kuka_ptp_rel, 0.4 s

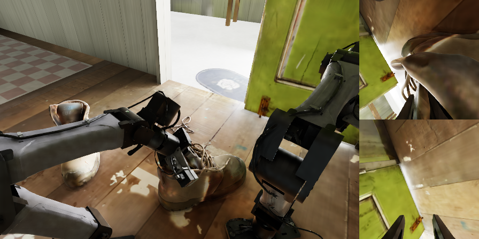R joints -52 64 76 -68 12 102, 139 -460 265, 17 -55 -82, -32 76 -57, 39. L joints -53 65 50 -34 17 114, 160 -47 174, 16 -66 -73, -7 73 -68, 19. Camera -260 44 639, 79 -11 -61, -13 -99 0

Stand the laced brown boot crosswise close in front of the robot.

R: GRIP(39.0)
L: PTP_REL {A1 -0.09, A2 -0.19, A3 -0.27, A4 0.26, A5 -0.16, A6 -0.33}
L: GRIP(0.0)
